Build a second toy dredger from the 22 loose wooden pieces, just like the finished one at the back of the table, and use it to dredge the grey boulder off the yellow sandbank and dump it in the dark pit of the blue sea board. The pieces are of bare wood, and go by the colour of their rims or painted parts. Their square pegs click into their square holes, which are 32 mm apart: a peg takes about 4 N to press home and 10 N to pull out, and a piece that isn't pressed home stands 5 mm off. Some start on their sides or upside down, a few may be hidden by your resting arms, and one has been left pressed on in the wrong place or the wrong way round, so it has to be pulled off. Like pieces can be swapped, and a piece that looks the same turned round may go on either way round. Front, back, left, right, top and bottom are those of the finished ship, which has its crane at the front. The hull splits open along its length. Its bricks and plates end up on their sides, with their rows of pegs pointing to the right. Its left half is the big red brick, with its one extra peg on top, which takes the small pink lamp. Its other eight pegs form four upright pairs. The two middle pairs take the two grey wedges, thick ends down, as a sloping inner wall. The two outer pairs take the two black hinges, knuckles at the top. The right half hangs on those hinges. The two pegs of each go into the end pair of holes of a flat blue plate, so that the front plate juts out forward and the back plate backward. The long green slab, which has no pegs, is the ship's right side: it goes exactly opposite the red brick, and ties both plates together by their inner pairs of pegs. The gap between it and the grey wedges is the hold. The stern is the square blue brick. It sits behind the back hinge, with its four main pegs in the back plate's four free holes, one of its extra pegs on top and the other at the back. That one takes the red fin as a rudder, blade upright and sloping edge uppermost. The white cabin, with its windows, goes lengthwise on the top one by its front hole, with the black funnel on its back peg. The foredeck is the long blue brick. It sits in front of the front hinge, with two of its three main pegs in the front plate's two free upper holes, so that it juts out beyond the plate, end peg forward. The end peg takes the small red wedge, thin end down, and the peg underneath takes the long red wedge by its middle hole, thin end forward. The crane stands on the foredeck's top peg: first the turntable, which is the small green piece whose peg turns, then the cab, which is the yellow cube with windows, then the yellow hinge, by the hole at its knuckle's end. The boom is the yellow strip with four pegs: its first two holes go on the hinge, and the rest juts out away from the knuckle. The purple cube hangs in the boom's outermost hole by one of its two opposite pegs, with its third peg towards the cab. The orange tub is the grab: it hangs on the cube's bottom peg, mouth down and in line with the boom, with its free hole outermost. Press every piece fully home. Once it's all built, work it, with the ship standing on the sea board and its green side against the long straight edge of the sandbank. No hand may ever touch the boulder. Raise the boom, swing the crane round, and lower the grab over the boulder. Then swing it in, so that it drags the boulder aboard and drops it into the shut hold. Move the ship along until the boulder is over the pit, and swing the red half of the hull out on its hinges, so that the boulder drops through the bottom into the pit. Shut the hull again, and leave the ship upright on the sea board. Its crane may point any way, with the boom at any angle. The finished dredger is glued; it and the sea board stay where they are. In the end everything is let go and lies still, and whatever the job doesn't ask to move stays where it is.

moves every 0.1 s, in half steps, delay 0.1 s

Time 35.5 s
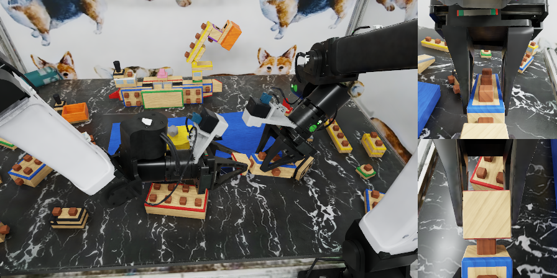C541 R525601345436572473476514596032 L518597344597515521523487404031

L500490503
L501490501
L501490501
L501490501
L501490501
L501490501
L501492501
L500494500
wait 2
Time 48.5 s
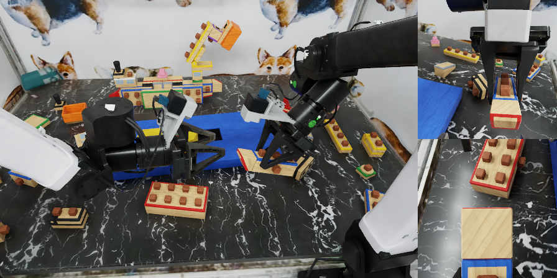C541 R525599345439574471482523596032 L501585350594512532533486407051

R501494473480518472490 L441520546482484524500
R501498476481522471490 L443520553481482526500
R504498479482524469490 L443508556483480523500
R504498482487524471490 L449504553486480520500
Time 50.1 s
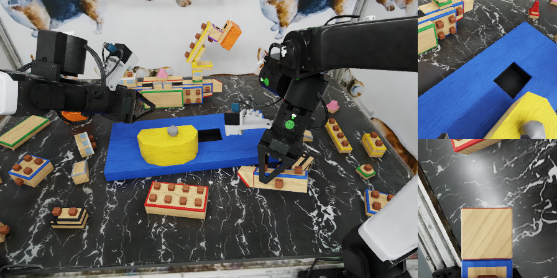C541 R527602336473592470543539581032 L460587380557556560580481443051

R510516493504532473490 L424508515481478520500
R510516496505534472490 L418514510478478523500
R507516496507530476490 L428514508479480522500
R507514498509532476490 L424518504476480522500
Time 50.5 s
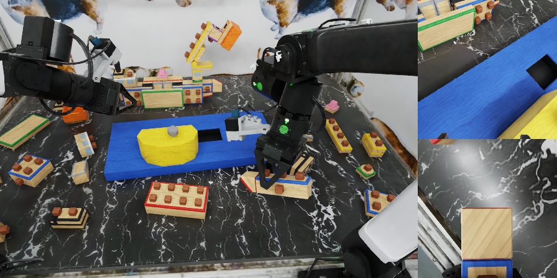C541 R528603334481594472557534575032 L450587383545564562587484453051

R508516500512536476490 L418526499474478522500
R507514501512532479490 L426528498475480520500
R509514503514534477490 L423538493474480522500
R509514506517536477490 L425548489472482520500
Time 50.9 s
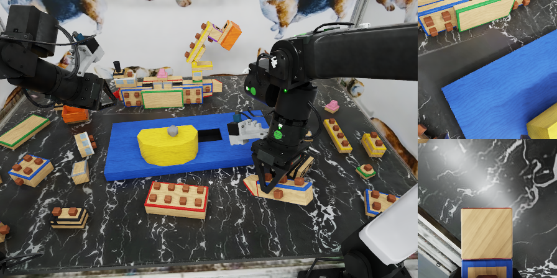C541 R529605333489597476572524565032 L437589383531575559593488466051

R507514504517532480490 L432546490473484519500
R507514507519536480490 L455534492482490513500
R507516510521542478490 L480518495489496509500
R507516510525546477490 L493508499494500506500
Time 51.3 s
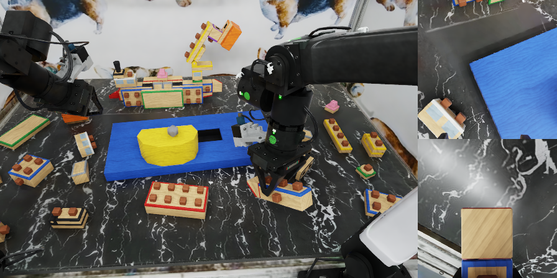C541 R530606333496598481582514556032 L431593382524580554596491472051

R509516511528550477490 L494506500
R509516514531552480490 L496504501
R509514517534554482490 L499504501
R507514518535554484490 L499504501
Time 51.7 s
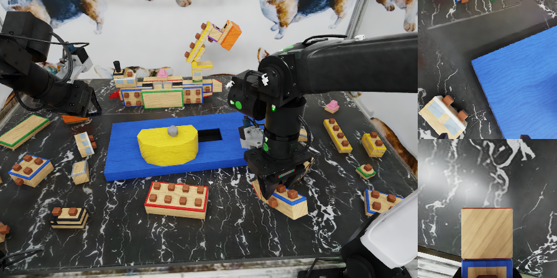C541 R531608332506599490594498534032 L430594381523581554596491472051

R505512521538554487490 L499502501
R503512523541554489490 L499504501
R505512524542554491490 L499504501
R503512525544554495490
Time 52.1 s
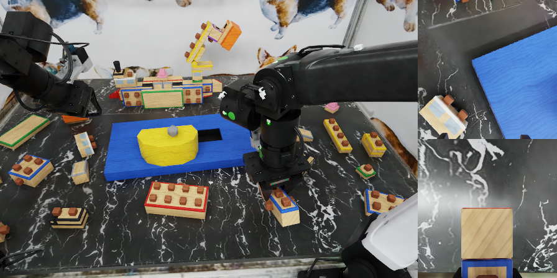C541 R532610332512599501599488511032 L430594381523581554596491472051

R502510527545554496490 L499502501
R501510528547554501490 L499502501
R501510528548554502490
R499510530548554505490 L500504503
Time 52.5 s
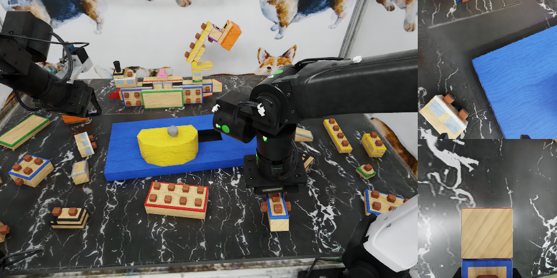C541 R532612333517598513598485486032 L430594381523581554596492472051

R498510528551552508490 L499504504
R496522530551552510490 L500504503
R498530528548548513490
R498524528541538512490
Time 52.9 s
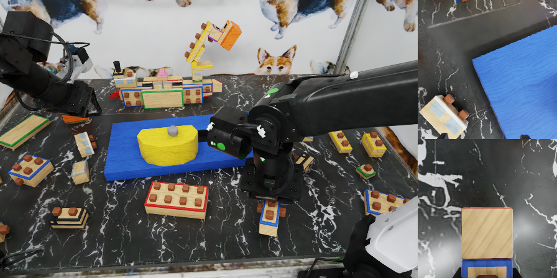C541 R533616334520595523593488466032 L430594382523581553596492472051

R495520528533526512490
R491516527527514509490
R493516524521508507490
R495518520518504504490
